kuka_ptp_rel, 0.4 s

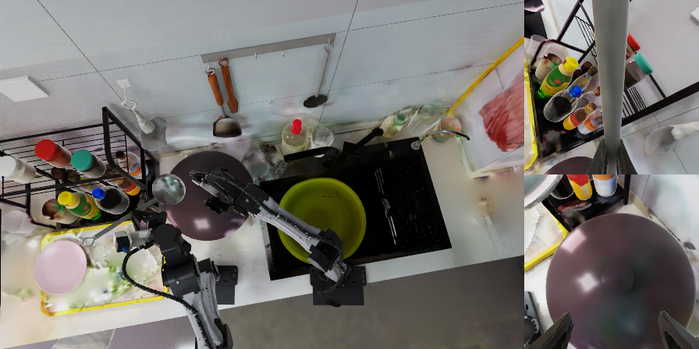R joints 56 110 108 -51 -7 -5, 263 198 222, 23 56 -80, 90 -43 -5, 81. L joints 19 39 67 -44 -35 -54, 161 387 393, 56 80 -23, 67 -28 69, 11. Camera -4 11 1423, 26 2 -97, 0 -100 -2

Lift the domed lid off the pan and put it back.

R: PTP_REL {A1 0.77, A2 1.61, A3 -1.73, A4 3.09, A5 1.24, A6 1.17}
R: GRIP(81.7)
L: PTP_REL {A1 0.07, A2 -0.12, A3 -0.08, A4 0.11, A5 0.44, A6 0.04}
L: GRIP(0.0)
